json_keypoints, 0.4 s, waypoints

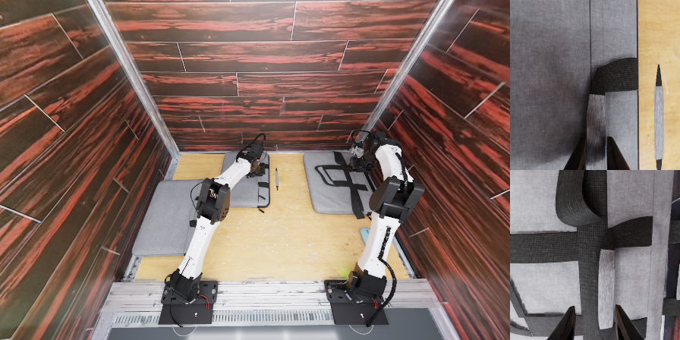R 505 -455 114, 27 0 -96, -5 -100 -1, 39. L 540 38 46, 40 -25 -88, -7 -97 24, 17. Camera -46 59 801, 63 0 -78, -1 -100 -1
{"right": {"points": [471.9, -454.8, 229.3, 506.1, -425.7, 114.2, 503.1, -484.9, 113.6]}, "left": {"points": [492.1, 68.2, 151.9, 538.9, 20.3, 50.6, 541.5, 56.5, 41.6]}}

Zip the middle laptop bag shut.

{"right": {"points": [473.3, -465.9, 226.9, 508.1, -437.6, 111.6, 504.6, -497.8, 111.6]}, "left": {"points": [501.3, 79.4, 148.1, 553.7, 42.7, 46.0, 555.5, 62.2, 41.9]}}
